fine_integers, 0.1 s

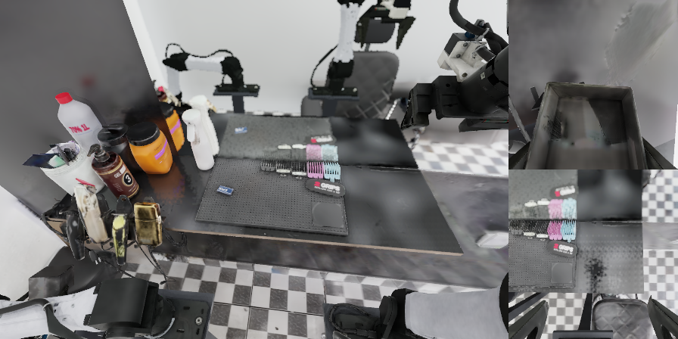R 275 -277 307, 47 -1 -88, -2 -100 0, 92. L 73 698 -200, 96 25 -16, -21 95 22, 82. Camera -79 -4 559, 68 10 -73, 9 -99 -5
27499,-27737,30698,30419,-364,7677,9180,7340,69842,-20019,-215,17468,3507,8239

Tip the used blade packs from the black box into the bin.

27506,-27733,30715,30417,-368,7690,9180,7243,69820,-18438,294,18189,3848,6824
